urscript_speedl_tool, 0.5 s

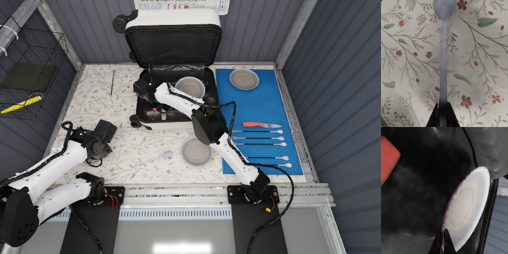R -53 732 604, 45 64 63, 54 -75 38, 4. L -386 776 332, -43 86 27, 69 12 71, 9. Camera 827, 1 86 52, 100 -1 0

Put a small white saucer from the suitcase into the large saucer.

speedl(in_tool([-0.018, 0.080, -0.060, -0.03, 0.06, -0.26]), a=5) # right
rq_move(255) # right
speedl(in_tool([0.000, 0.000, 0.000, 0.00, 0.00, 0.00]), a=5) # left
rq_move(255) # left
